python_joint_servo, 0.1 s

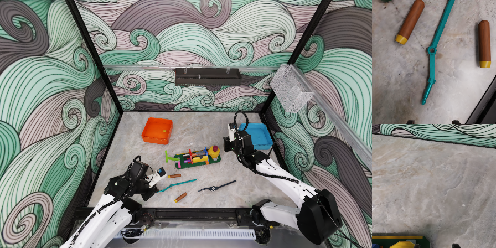R joints 25 70 45 -8 11 7, 354 -175 195, 84 17 -52, 20 -98 0, 26. L joints -25 35 33 -64 16 25, 111 202 107, 25 -41 -88, -81 -58 4, 32. Camera -135 54 887, 65 0 -76, 1 -100 1
right.servo_j([0.442, 1.218, 0.781, -0.134, 0.195, 0.130])
right.gripper.move(0.026)
left.servo_j([-0.434, 0.603, 0.571, -1.125, 0.273, 0.435])
left.gripper.move(0.032)

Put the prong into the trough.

right.gripper.move(0.027)
left.servo_j([-0.488, 0.614, 0.507, -1.042, 0.246, 0.359])
left.gripper.move(0.031)
